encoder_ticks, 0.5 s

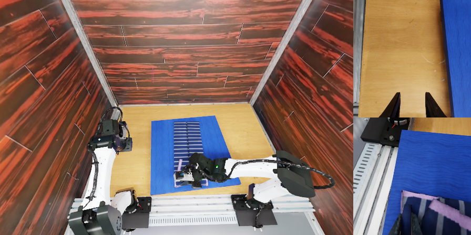R joints 66 83 40 -6 -23 -25, 80 46 92, -13 70 -71, 98 18 0, 12. L joints 10 60 58 -60 5 8, 247 337 202, 48 0 -88, 1 -100 0, 33. Camera -147 73 867, 66 -1 -75, -2 -100 -1
2804,2995,2501,1978,1785,1761,12,2156,2726,2713,1361,2100,2143,33

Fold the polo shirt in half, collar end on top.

2704,2997,2657,1745,1595,1781,0,2156,2726,2713,1361,2100,2143,34
